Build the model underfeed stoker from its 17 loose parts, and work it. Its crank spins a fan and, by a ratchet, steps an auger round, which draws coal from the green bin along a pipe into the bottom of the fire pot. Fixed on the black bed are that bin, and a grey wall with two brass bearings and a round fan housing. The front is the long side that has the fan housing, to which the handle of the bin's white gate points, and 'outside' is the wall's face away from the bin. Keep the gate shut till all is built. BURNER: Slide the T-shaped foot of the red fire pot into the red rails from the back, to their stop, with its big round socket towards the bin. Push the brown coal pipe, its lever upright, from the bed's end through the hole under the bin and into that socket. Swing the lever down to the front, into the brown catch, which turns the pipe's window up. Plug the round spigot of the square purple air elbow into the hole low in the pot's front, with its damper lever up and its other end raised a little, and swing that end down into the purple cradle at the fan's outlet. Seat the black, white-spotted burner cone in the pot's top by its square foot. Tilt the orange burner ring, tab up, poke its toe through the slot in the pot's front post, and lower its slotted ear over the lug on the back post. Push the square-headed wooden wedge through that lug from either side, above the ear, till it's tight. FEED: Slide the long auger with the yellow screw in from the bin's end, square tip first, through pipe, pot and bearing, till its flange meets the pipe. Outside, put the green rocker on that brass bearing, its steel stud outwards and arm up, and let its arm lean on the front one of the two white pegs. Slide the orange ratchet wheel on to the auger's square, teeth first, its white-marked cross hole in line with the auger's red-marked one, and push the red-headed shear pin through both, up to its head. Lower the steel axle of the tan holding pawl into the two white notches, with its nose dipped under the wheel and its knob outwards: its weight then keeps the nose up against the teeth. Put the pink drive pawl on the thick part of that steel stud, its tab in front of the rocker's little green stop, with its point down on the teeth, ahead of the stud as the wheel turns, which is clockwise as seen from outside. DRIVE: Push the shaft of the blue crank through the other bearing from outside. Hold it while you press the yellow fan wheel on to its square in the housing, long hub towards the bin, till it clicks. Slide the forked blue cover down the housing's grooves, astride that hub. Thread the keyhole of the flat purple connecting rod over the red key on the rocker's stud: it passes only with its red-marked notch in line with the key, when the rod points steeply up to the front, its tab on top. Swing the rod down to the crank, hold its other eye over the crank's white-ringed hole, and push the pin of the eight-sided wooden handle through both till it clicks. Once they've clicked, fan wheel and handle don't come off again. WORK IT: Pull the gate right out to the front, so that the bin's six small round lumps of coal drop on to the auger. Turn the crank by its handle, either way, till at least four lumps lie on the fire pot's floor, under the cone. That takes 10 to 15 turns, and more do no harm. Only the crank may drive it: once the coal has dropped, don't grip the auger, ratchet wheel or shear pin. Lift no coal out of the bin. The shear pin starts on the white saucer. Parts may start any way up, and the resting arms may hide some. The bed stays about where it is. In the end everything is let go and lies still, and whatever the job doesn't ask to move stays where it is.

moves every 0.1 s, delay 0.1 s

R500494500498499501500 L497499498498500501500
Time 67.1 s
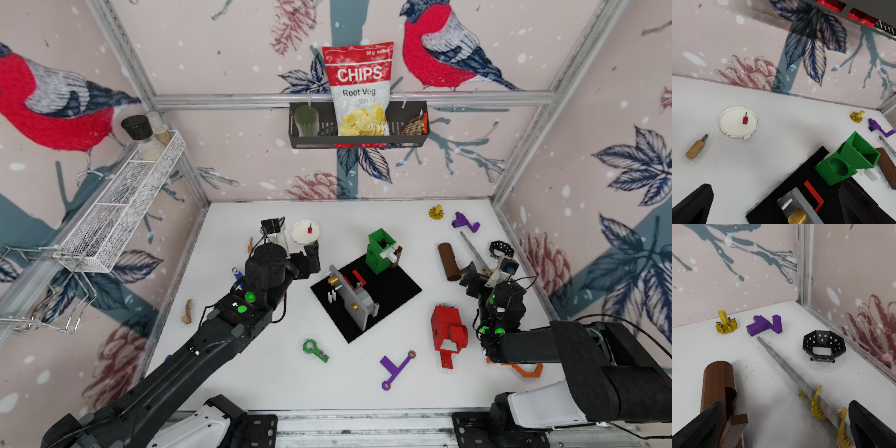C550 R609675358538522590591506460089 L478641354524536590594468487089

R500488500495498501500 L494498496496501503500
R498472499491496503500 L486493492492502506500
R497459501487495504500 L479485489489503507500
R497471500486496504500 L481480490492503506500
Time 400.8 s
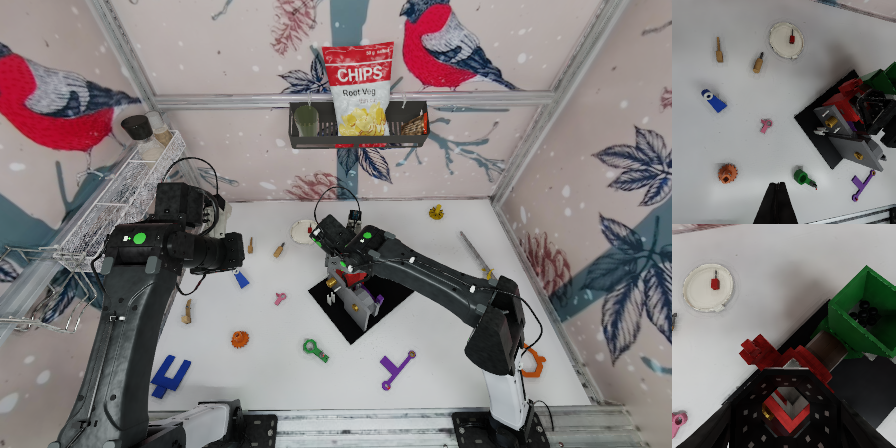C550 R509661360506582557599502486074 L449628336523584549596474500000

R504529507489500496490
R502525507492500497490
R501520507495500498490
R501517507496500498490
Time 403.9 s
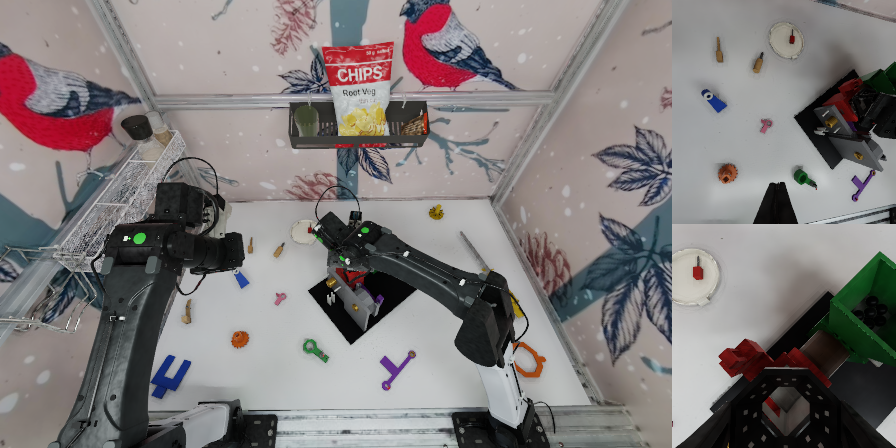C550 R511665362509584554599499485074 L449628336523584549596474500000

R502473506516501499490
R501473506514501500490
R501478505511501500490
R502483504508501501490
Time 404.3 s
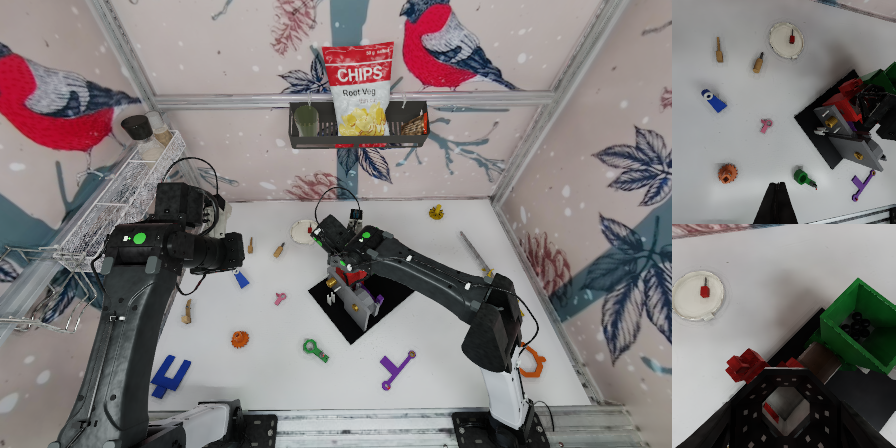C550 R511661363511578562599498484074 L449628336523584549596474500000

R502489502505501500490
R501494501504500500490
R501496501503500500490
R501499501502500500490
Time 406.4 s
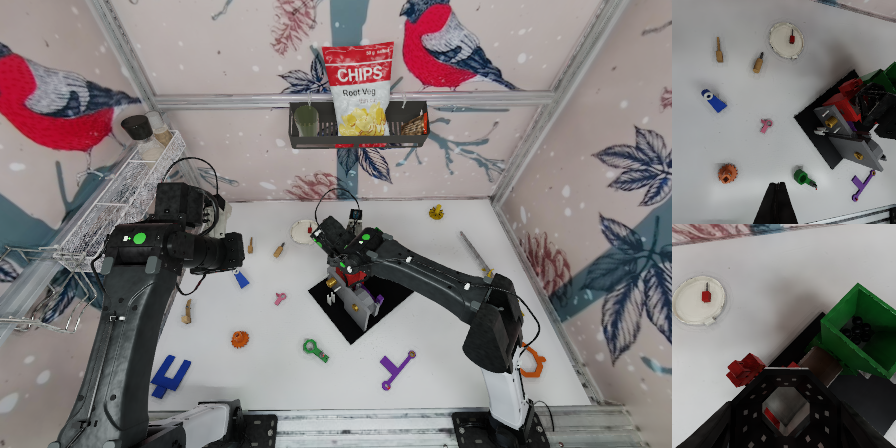C550 R511662364511577563599498484074 L449628336523584549596474500000

R499506499
R499505499
R498498499
R498500497
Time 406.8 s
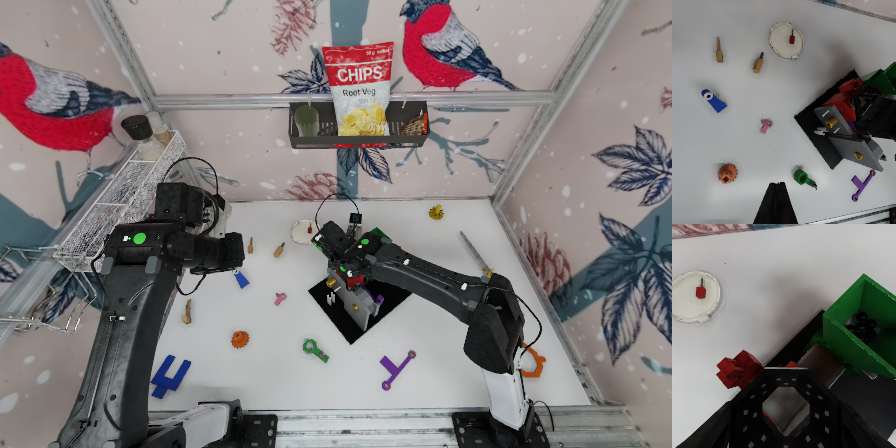C550 R511665364512576564599498485074 L449628336523584549596474500000

R497500494
R497501491
R497501490
R497501489
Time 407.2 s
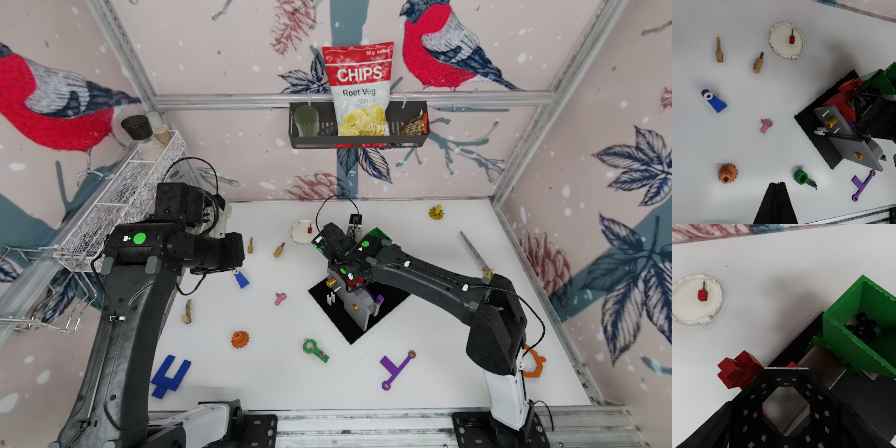C550 R511665364511574566599498485074 L449628336523584549596474500000

R497501490
R498501492
R499501493
R499500493
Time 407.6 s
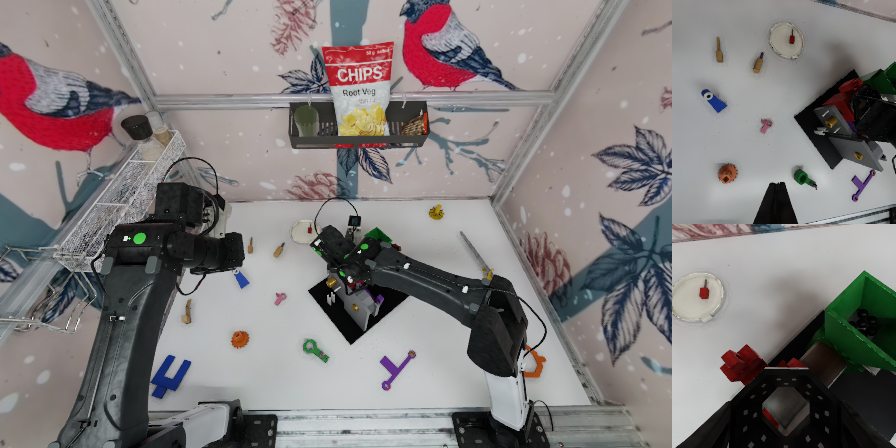C550 R511665363511574566599498485074 L449628336523584549596474500000

R499500493
R499500493
R499500493
R499500494
R499500494
R500500496
R500500496
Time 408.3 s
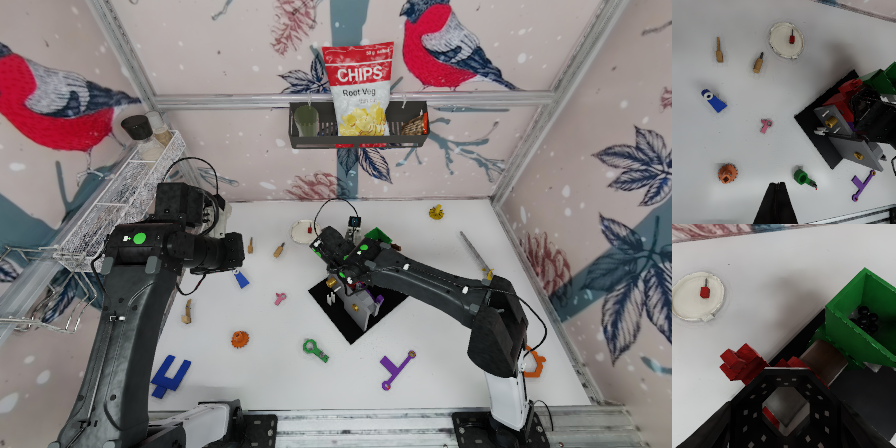C550 R510665362511574566599499485074 L449628336523584549596474500000

R500500496
R500500496
R500500496
R500500496
R500500496
R500500496
R500500496
R500500497
R500500496497499500490
R500500496495499500490
R499501496492499501490
R499501496489498501490
R499504497487498501490
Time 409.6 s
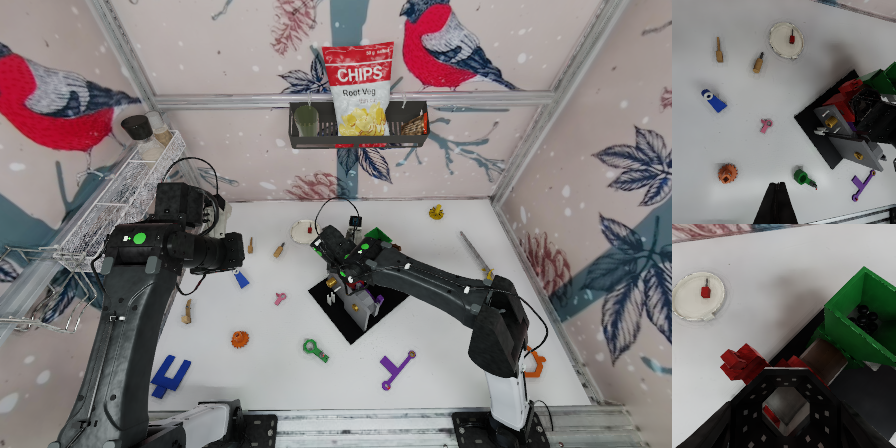C550 R510664362510576564599500485074 L449628336523584549596474500000

R499510498485498500490
R500514504487499500490
R501519507487500498490
R504522510490501498490
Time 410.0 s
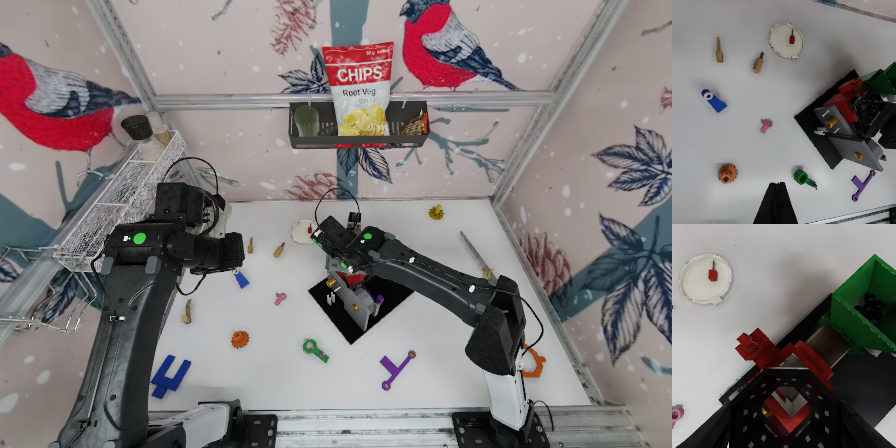C550 R509662359506583555599501488074 L449628336523584549596474500000

R503520512492501498490
R503518510495501498490
R501515511497501498490
R501514510
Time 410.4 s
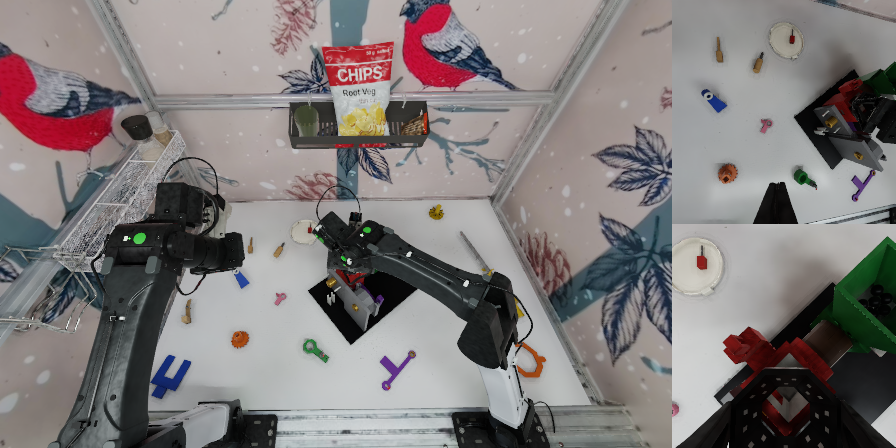C550 R510665360506587550599500488073 L449628336523584549596474500000

R501513510
R501513511
R501513511
R501513511
R501512511
R501512511
R502511509
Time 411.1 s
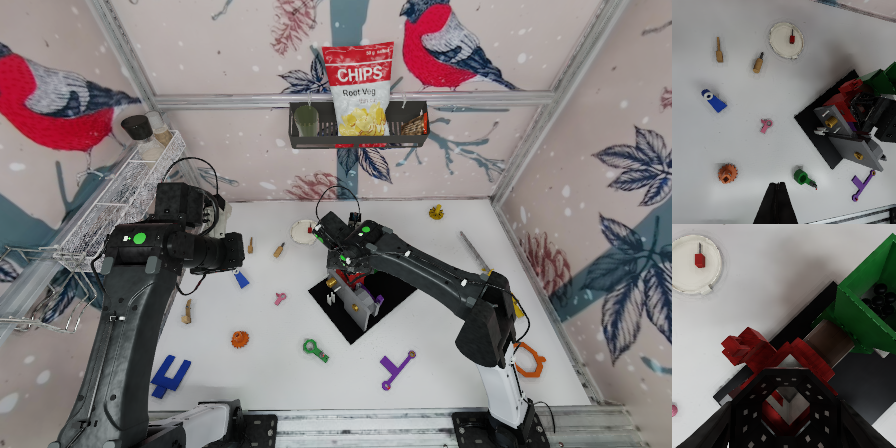C550 R510666360506587549599500487073 L449628336523584549596474500000

R501510507
R501510507
R501511508
R501511508
R501510507
R501510507
R501510507
R501510508
R501511508
R501510507
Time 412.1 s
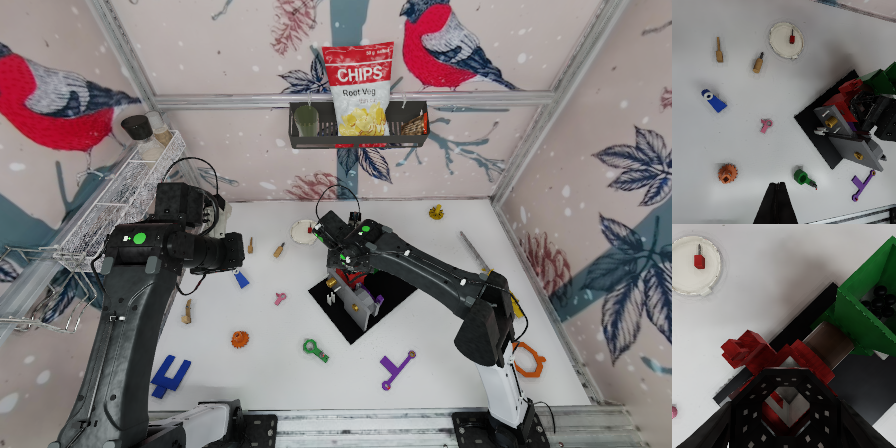C550 R510666360506587549599500487073 L449628336523584549596474500000

R501510506
R501510506
R501510506
R501510506
R501510505
R501510504
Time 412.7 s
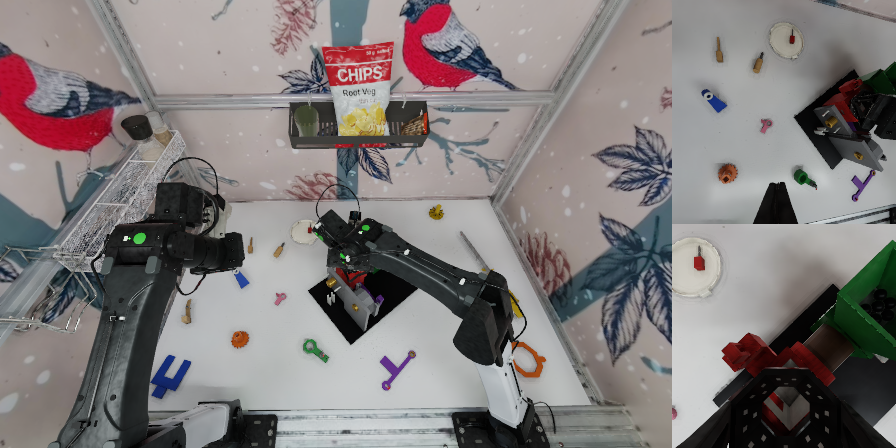C550 R510666361506587549599500487073 L449628336523584549596474500000

R501510503
R501510503
R501510503
R501509503
R501509502
R501509502
R501509502
R501509502
R501509502
R501509502
R501500502503501499490
R502490502507501500490
R503484503510502500490
R504478501513502500490
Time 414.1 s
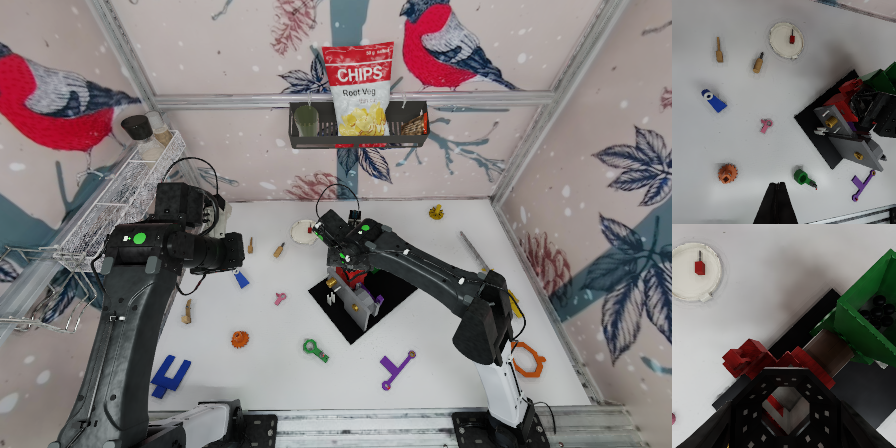C550 R510666362507586551599500487073 L449628336523584549596474500000

R504473501515502499490
R506468501517502498490
R506467500516502498490
R504463499515501499490
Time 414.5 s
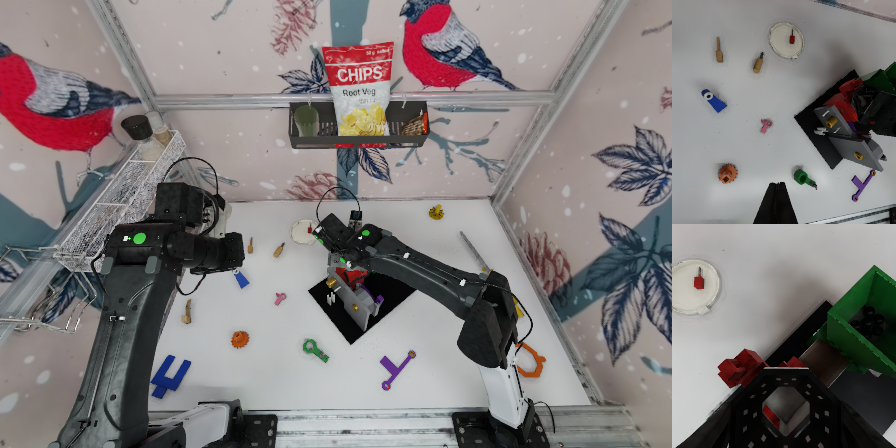C550 R511665364510581558599498485073 L449628336523584549596474500000

R504464499513501501490
R504464498511501502490
R502469497508500503490
R501472496506500503490
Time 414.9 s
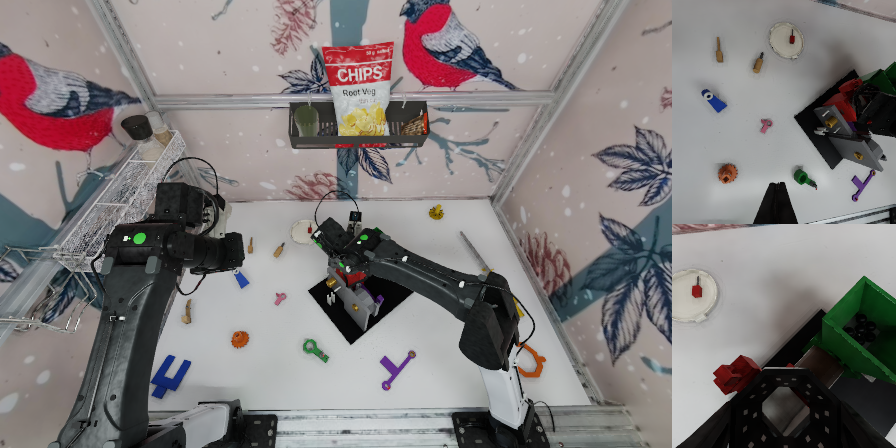C550 R512665365513577562599496484073 L449628336523584549596474500000

R500475496505500503490
R500478496504500503490
R500481496504500503490
R499483496503500503490
R498485496503499502490
R498484496503499502490
R498484495503499502490
R498484495503499503490
R498484495503499503490
R498484495503499502490
R498484495502499502490
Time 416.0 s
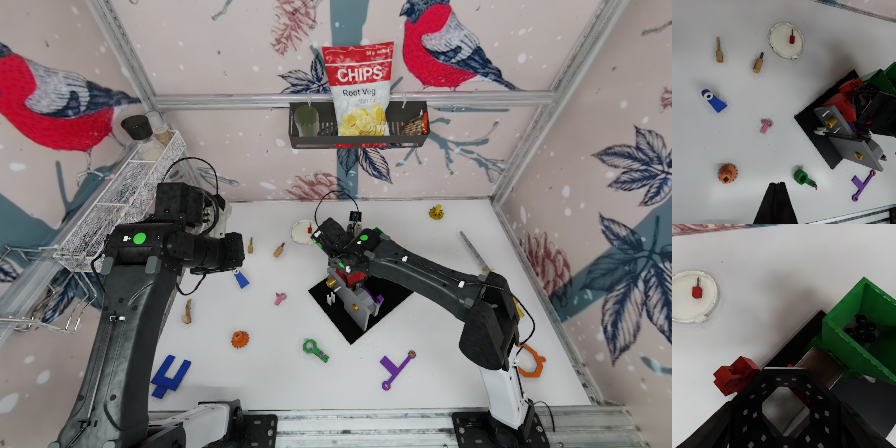C550 R511665365513577562599496484073 L449628336523584549596474500000

R498484495502499502490
R498484495503499502490
R498484495502499502490
R498484495502499502490
R498484495502499502490
R498484495502499502490
R498484495502499502490
R499484495502499502490
R500485496502500502490
R500485496502500502490
R500485496502500502490
R500485496502500502490
R500485496502500502490
R499485497502500502490
R498486498503500503490
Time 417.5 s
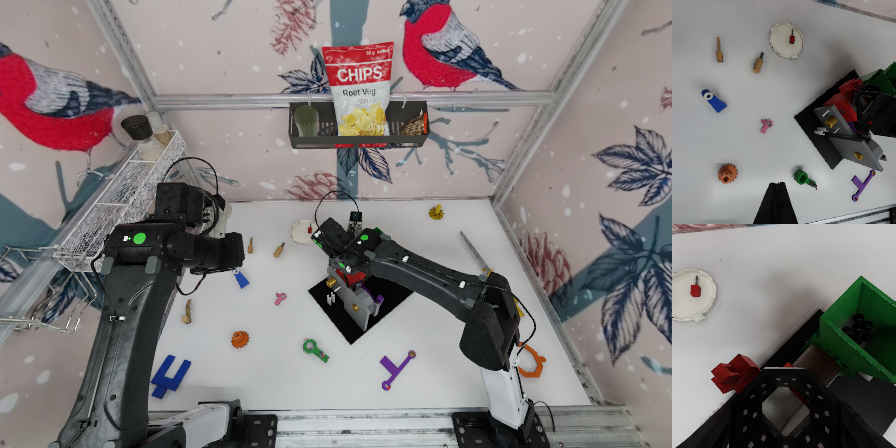C550 R512665364513578562599495485073 L449628336523584549596474500000

R498489500503500503490
R499493501502500502490
R499496502
R499498502
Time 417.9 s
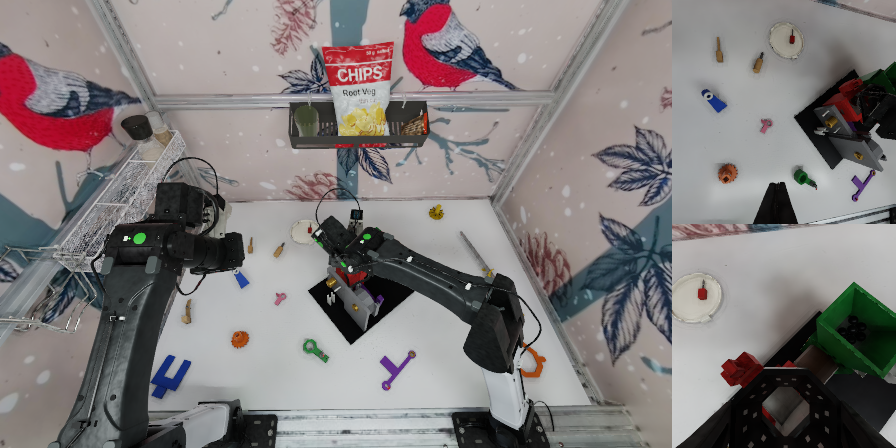C550 R512662364512577563599497485073 L449628336523584549596474500000

R499498502
R499498502
R499498502
R499498502
R499498502
R499498502
R499498502
R499499502
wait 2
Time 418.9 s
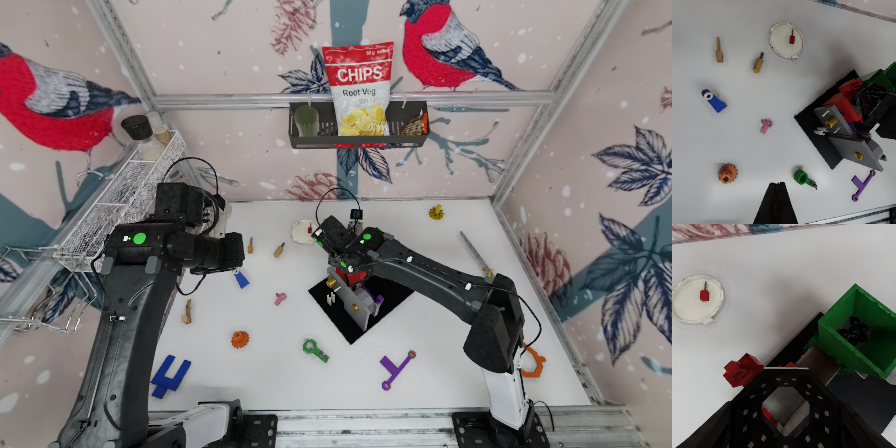C550 R511662364511577563599498485073 L449628336523584549596474500000

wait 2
R500501500
R500502499
R499505499501500500490
R498507498502499500490
R499510498
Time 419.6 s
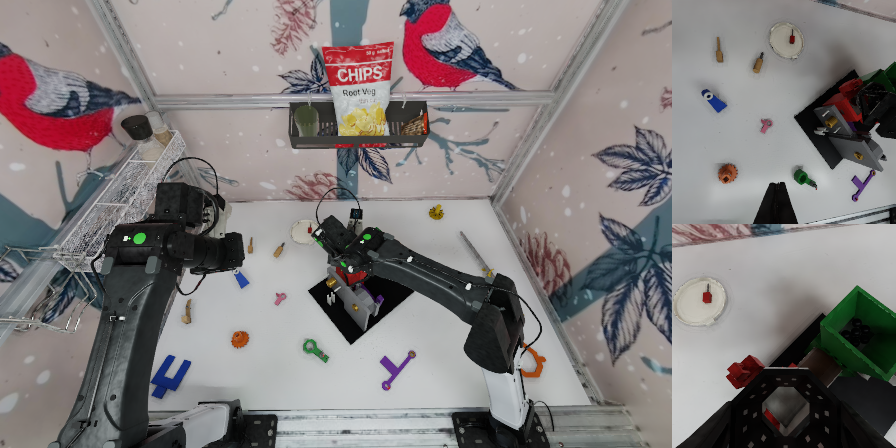C550 R511662364511576564599499485073 L449628336523584549596474500000

R498510498
R497508498
R498507496
R498505494
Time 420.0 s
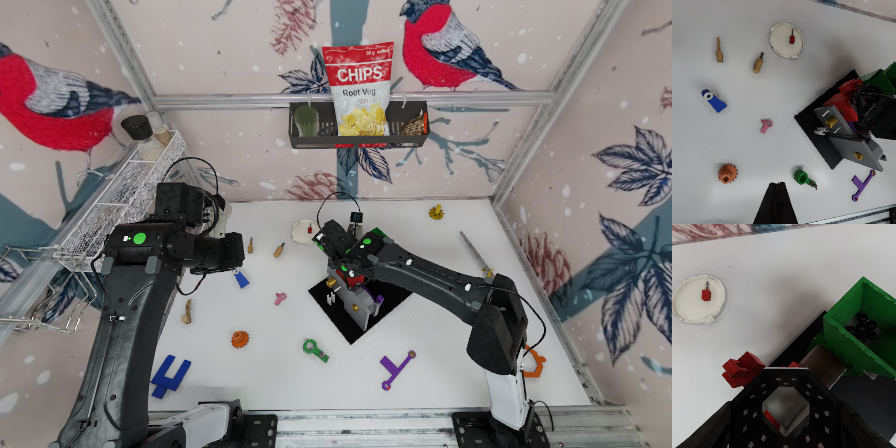C550 R511664364510576564599500485073 L449628336523584549596474500000

R499504492
R499502492
R500503493
R500503494
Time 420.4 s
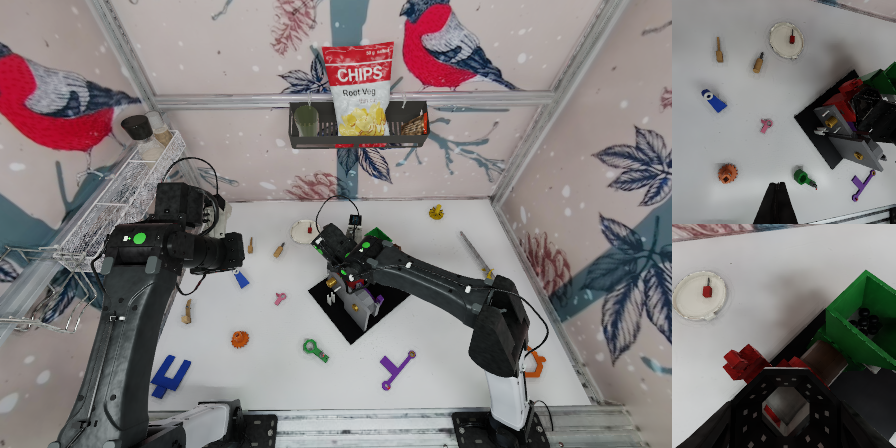C550 R510664362510575565599499486073 L449628336523584549596474500000

R499504495
R499504496
R499504496
R499504496
R499504496
R499504496
R500504496
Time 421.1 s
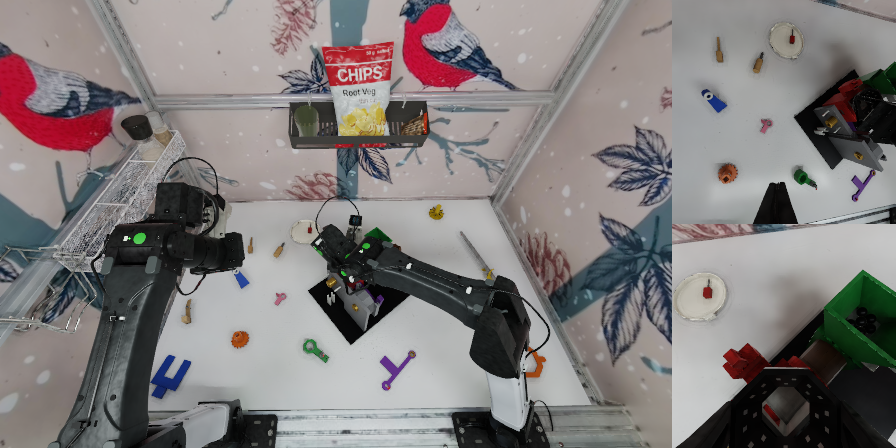C550 R510664362510575565599500485073 L449628336523584549596474500000

R500504497
R500504497
R500504497
R500505497
R500505497
R499505500498499498490
R499505503497499498490
R499507506496499497490
R499509509494499496490
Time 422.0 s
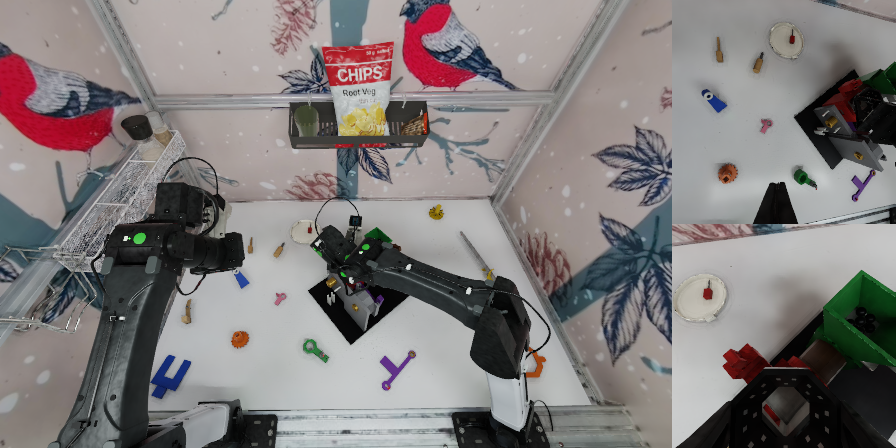C550 R510664362510574566599500485073 L449628336523584549596474500000

R499510510494498496490
R501514508494498495490
R504518505494498494490
R503517505494499495490
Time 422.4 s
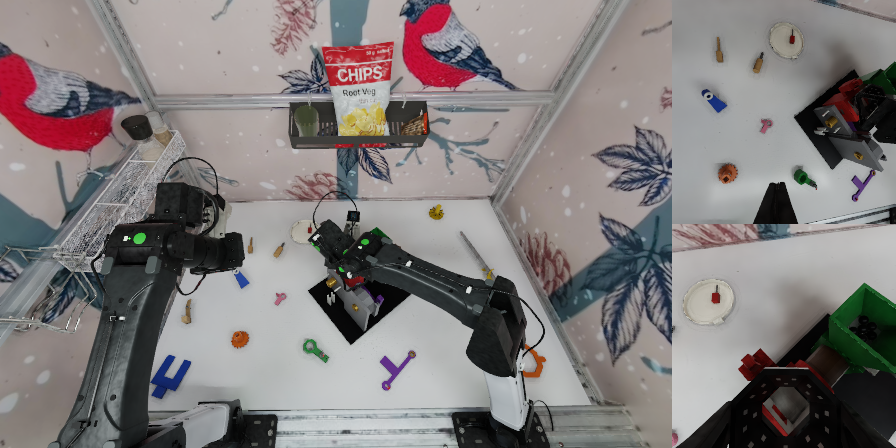C550 R509661363509575566599499486073 L449628336523584549596474500000

R502507503497499498490
R502498501499499500490
R503499501
R503500501
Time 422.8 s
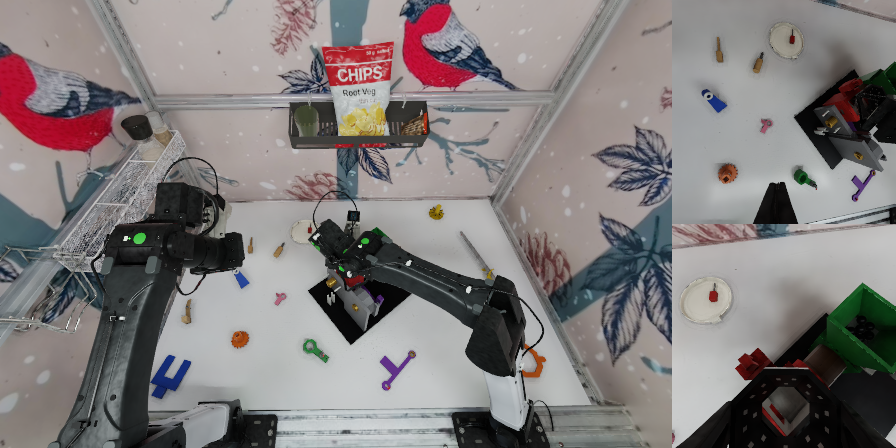C550 R509661363510575565599499486073 L449628336523584549596474500000

R504501502
R504501502
R504502502
R503502502
R503501502
R503501502
R504501503
R504501503
R503501502
R503501502
R503501502
R504501503
R503501502
R503501502
R503501502
R504501503
R504501503
R503502502498500500490
R503504502
R503506503
R504509503498502500490
R504511503
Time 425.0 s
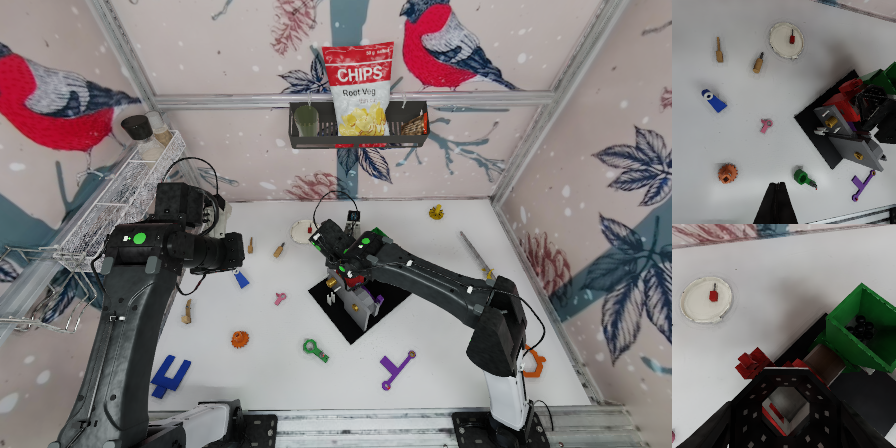C550 R509661363510575565599499487073 L449628336523584549596474500000

R504513504
R503513503
R503512502
R501509500
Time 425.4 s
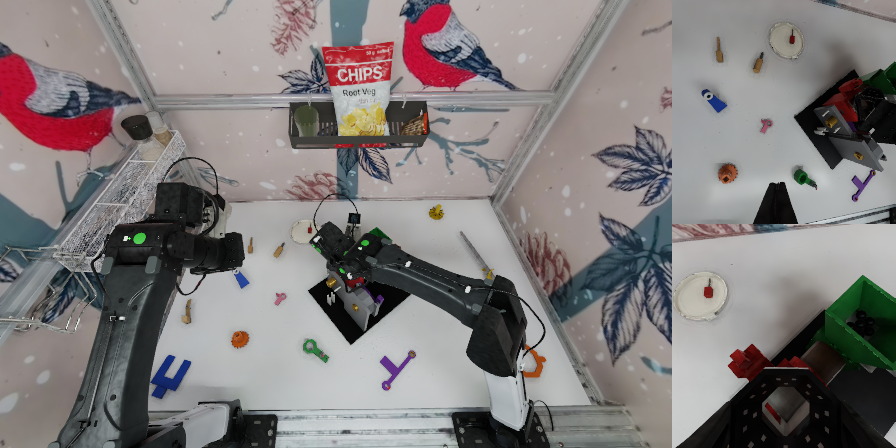C550 R510663362511576565599498486073 L449628336523584549596474500000

R501507497
R500507496
R502508497
R501510498
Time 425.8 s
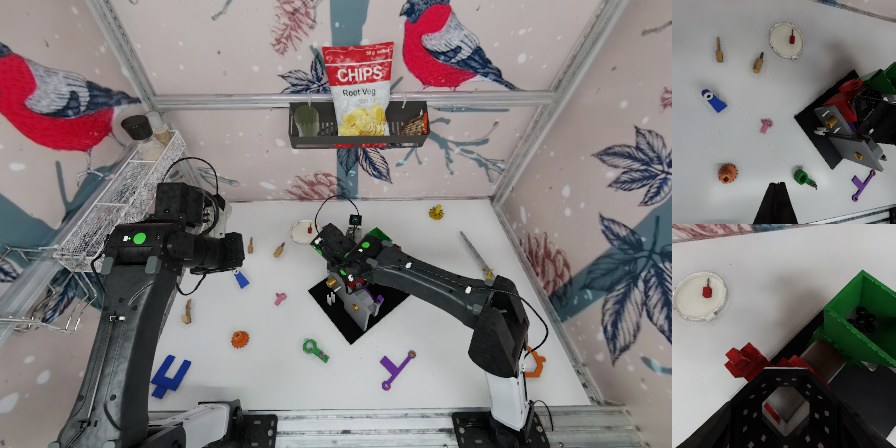C550 R510664362510575565599500485073 L449628336523584549596474500000

R501511498
R501511498
R501511498498500498490
R501511498497500498490
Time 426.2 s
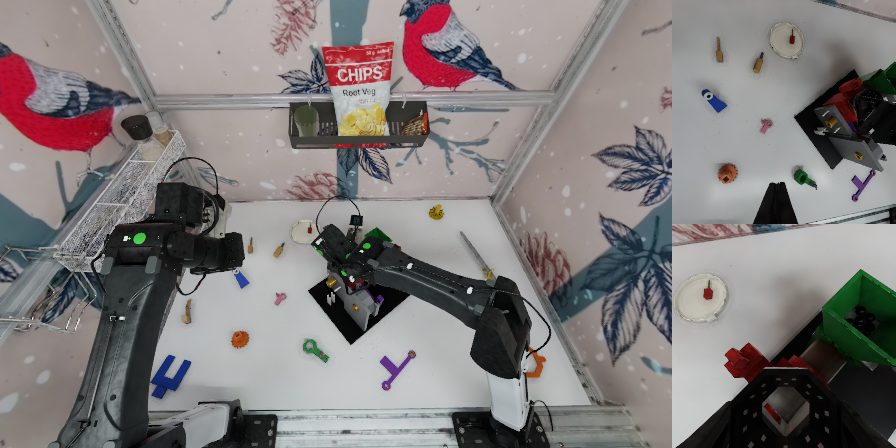C550 R510664362510575565599501485073 L449628336523584549596474500000

R501511498497500498490
R501511498497500498490
R501511498497500498490
R501511498497500498490
R501511498497500498490
R501511498498500498490
R501510498498500498490
R501510498498500498490
R501510498498500498490
R501510498498500498490
R501513498496499497490
R500515497495499495490
R501514499494499495490
R501512500493500495490
R501510501492500495490
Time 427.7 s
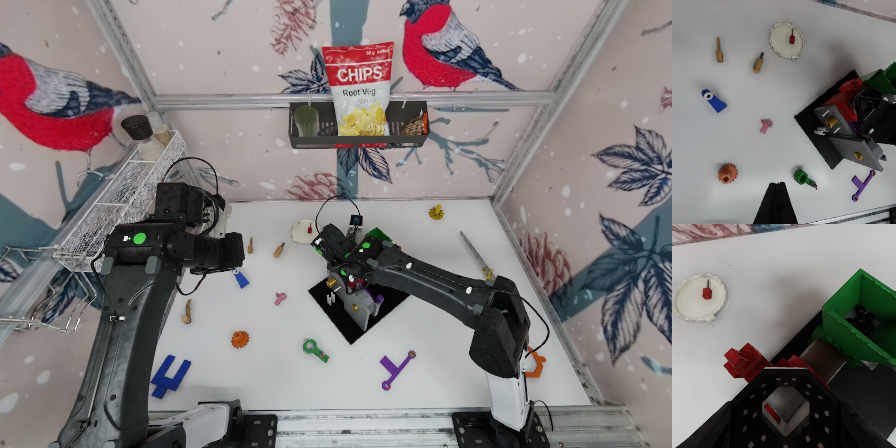C550 R510664362511576564599499484073 L449628336523584549596474500000

R502509502491500495490
R502509501488500494490
R503509501486500493490
R504509501484501492490
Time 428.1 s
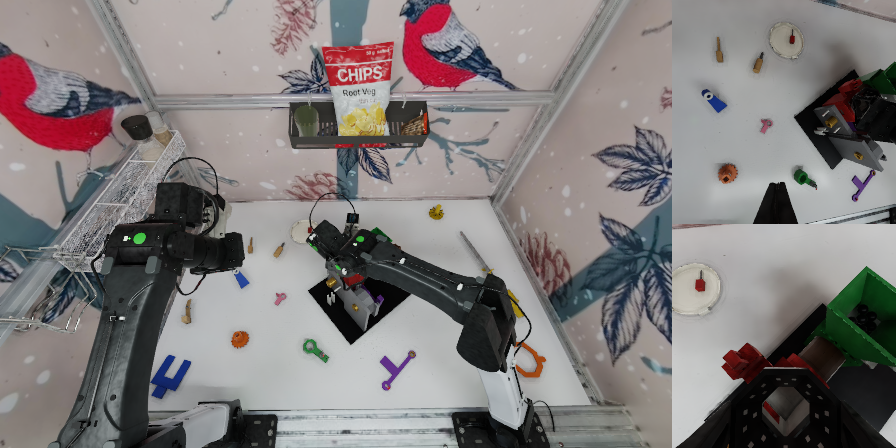C550 R510664362514579560599494485073 L449628336523584549596474500000

R506509500484501492490
R508508499486501492490
R509508497487501493490
R510508496490501494490
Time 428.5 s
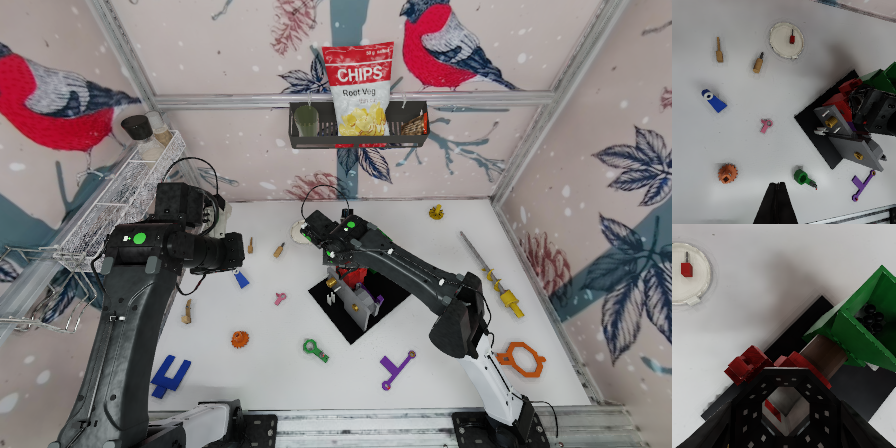C550 R509665364519584550598487485073 L449628336523584549596474500000

R510508496492501495490
R508500496496500498490
R506492498499500500490
R505493499
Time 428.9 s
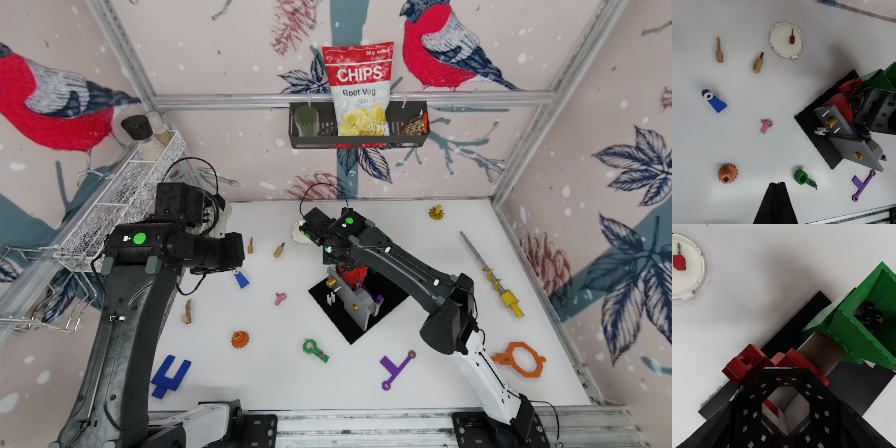C550 R509665363520586547598485485073 L449628336523584549596474500000

R505493499
R505493499
R505493499
R505494499
R505493499
R505493499
R505494499
R505493499
R505493499
R505493499
R505494499
R505494499
R506494499
R507493500
R507493500
R508493500
R508493500
R508493500
R507493501
R507493501
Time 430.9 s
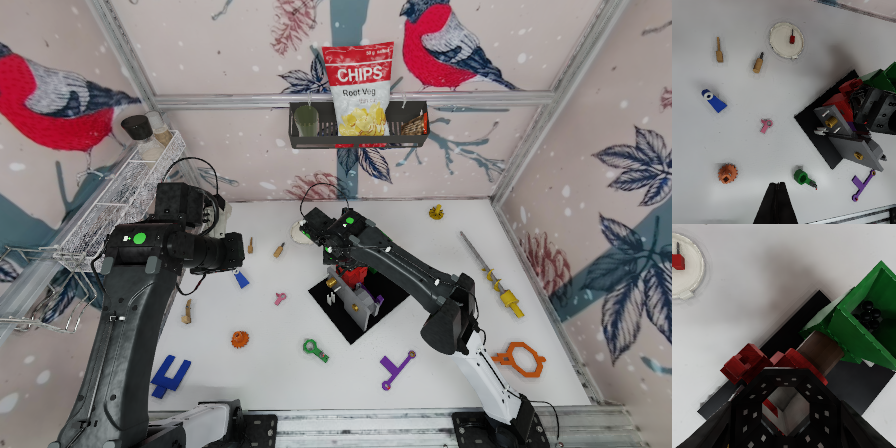C550 R509665363520586547598486485073 L449628336523584549596474500000

R506494501
R506493501
R506493501
R506493501
R506493501
R506493501
R506493501
R506493501
R506493501
R509491501501500498490
R512488501
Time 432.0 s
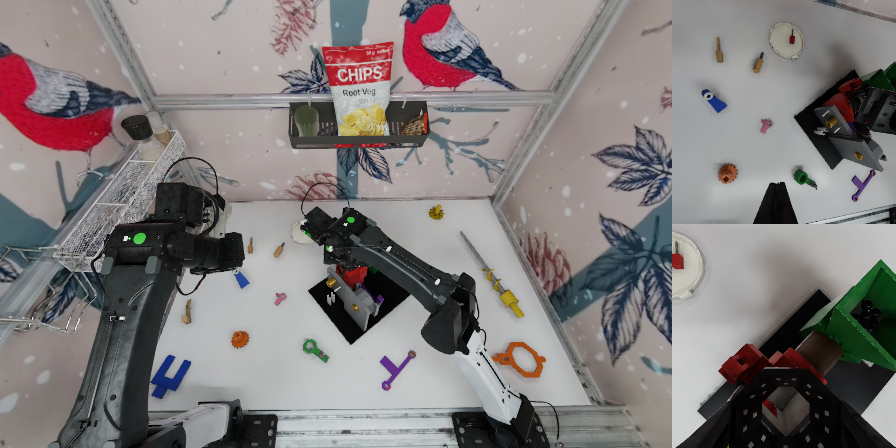C550 R510665363520586546598485485073 L449628336523584549596474500000

R509489501
R504488502
R497489502504500502490
R493492503504500503490
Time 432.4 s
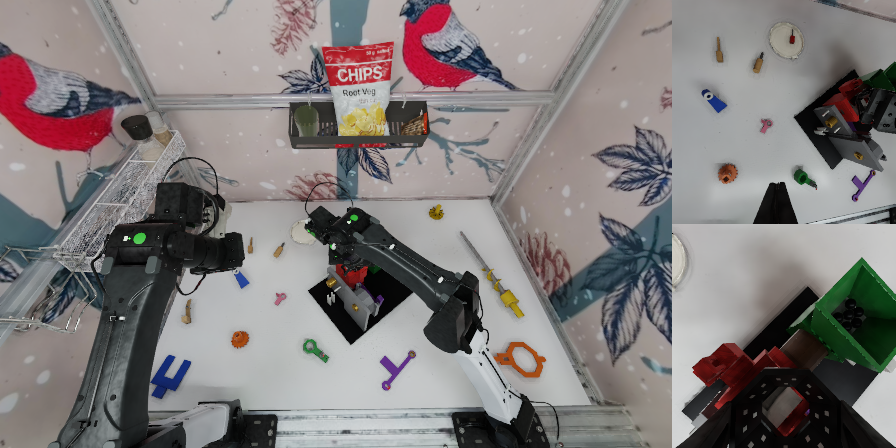C550 R513665362523587544597482485073 L449628336523584549596474500000

R491494503504500503490
R491494503504500503490
R492494504504500503490
R493494504504500503490
R493494504504500503490
R493494504504500503490
R493494504503500503490
R493494503503500503490
R493494503503500503490
R492494504504500503490
R492494504504500503490
R492494504504500503490
R492494504504500503490
R493494504504500503490
R494494504503500503490
R494494504503500502490
R494494504503500502490
R495496503503500502490
R497501501
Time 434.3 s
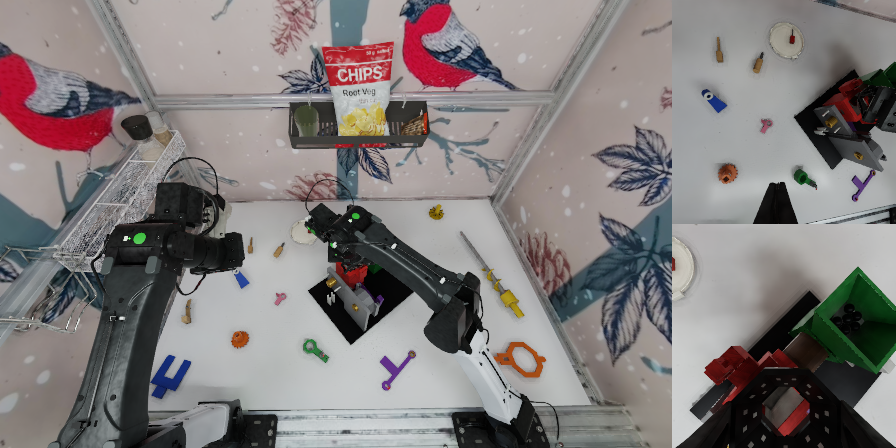C550 R513663363521587545598484485073 L449628336523584549596474500000

R497503501
R497500501
R496498502
R496498502
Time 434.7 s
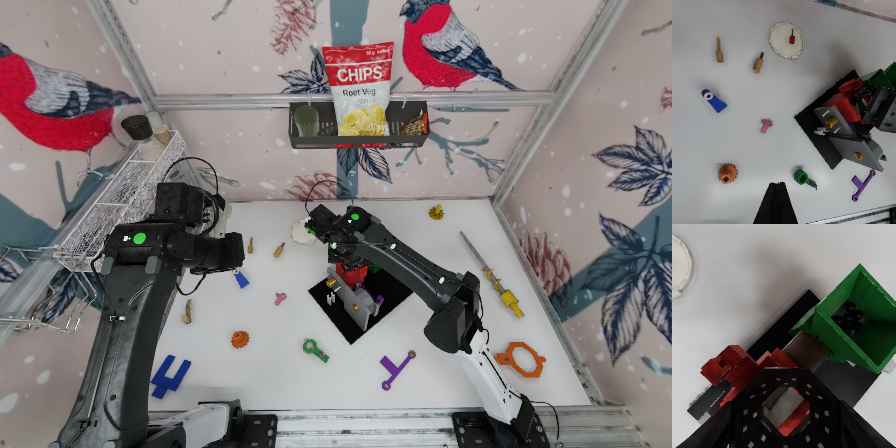C550 R513664363522587545597483485073 L449628336523584549596474500000

R496498502
R496498502
R496498502
R496498502
R497498502
R497499501
R498499500
hold
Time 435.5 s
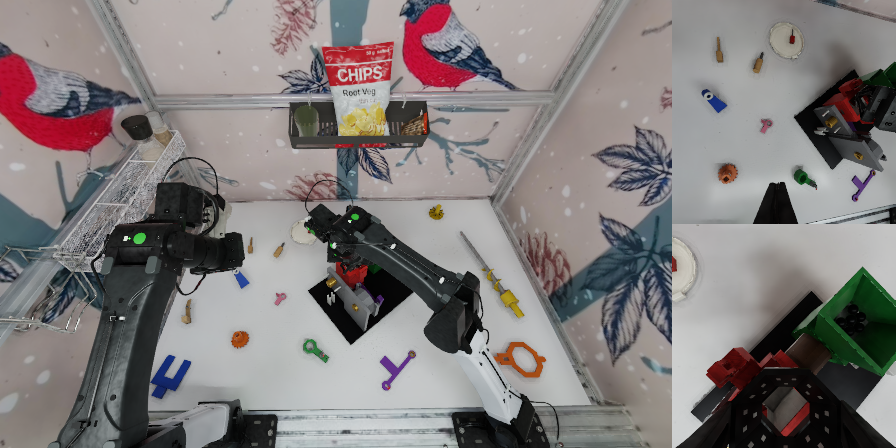C550 R512664364521586546598485485073 L449628336523584549596474500000

hold
hold
R499500499
R499500499
R499502500
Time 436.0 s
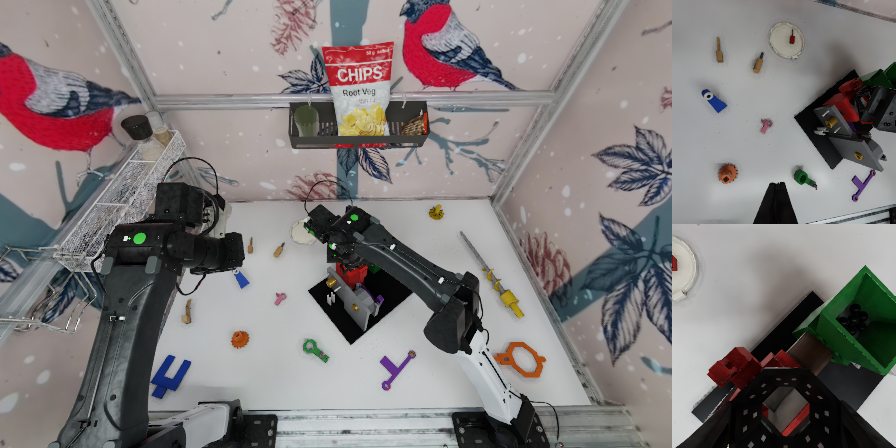C550 R512664363521586546598485485073 L449628336523584549596474500000

R499503501
R498504501
R497502501
R497503500
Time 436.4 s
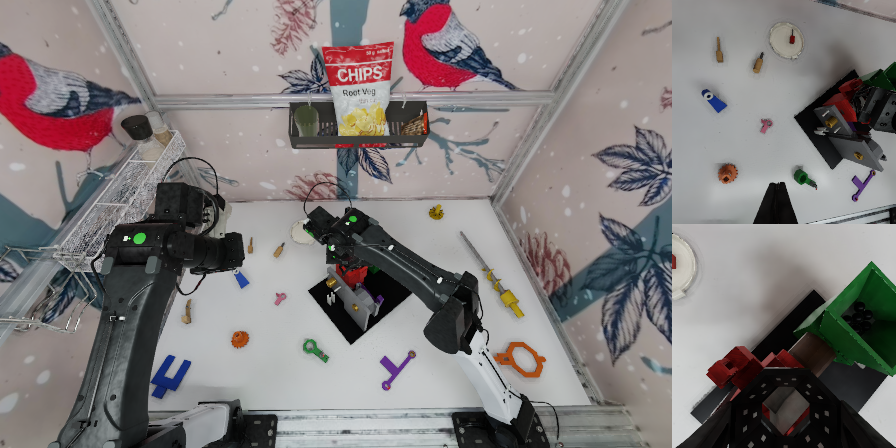C550 R511665363521586546598485485073 L449628336523584549596474500000

R498504500
R499503500
hold
hold
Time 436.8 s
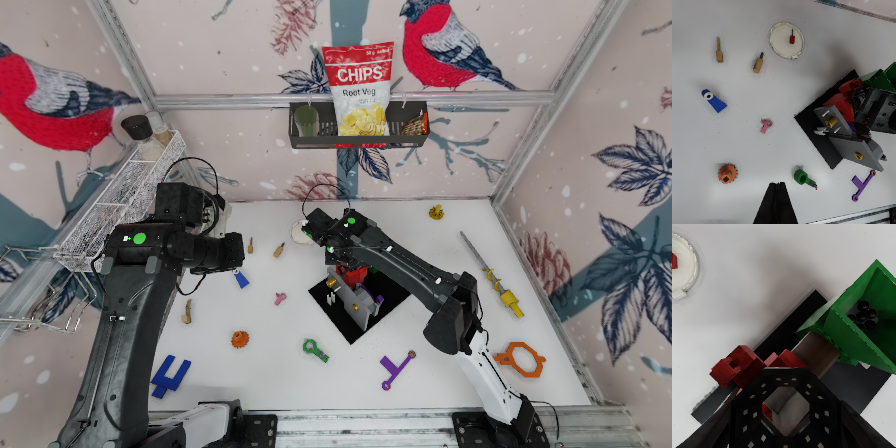C550 R511666363521586547598484485073 L449628336523584549596474500000

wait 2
R499501501
R498501501
R496501501
R494501501
R493503501
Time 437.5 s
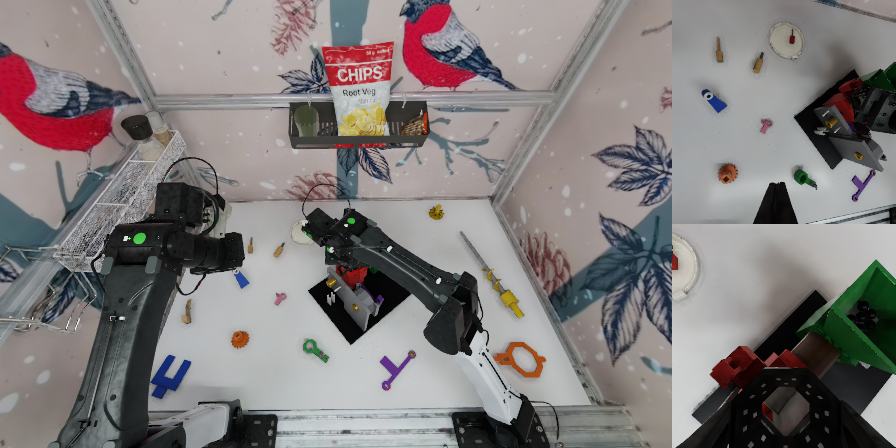C550 R510665363521586547598485484073 L449628336523584549596474500000

R494509500
R497516499497499497490
R498519499497499497490
R499517499497499497490
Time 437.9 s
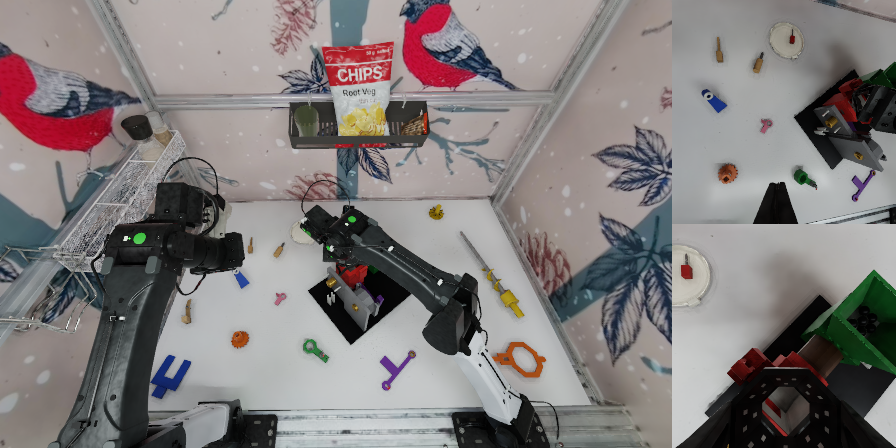C550 R509663364518585549598488484073 L449628336523584549596474500000

R499516499497499497490
R498510500
R498509500
R498509500
R498509500
R498509500
R498509500
R498509500
R498509500
R498509500
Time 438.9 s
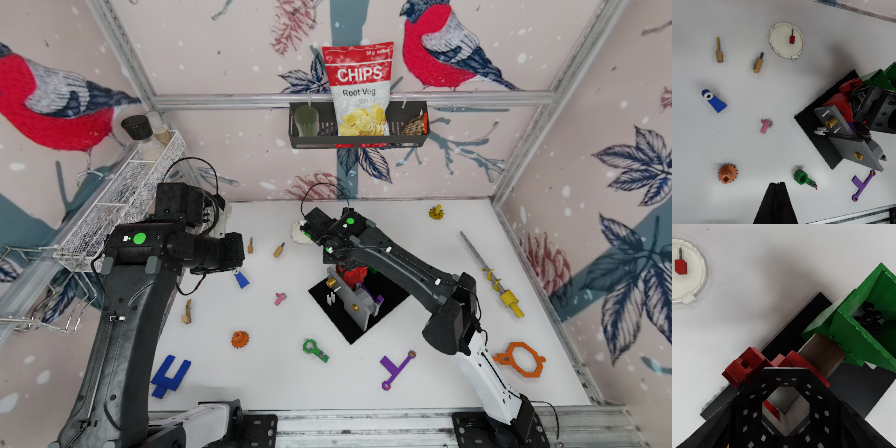C550 R509665364519585548598487484073 L449628336523584549596474500000

R499508499
R499508499
R500509499
R500508499
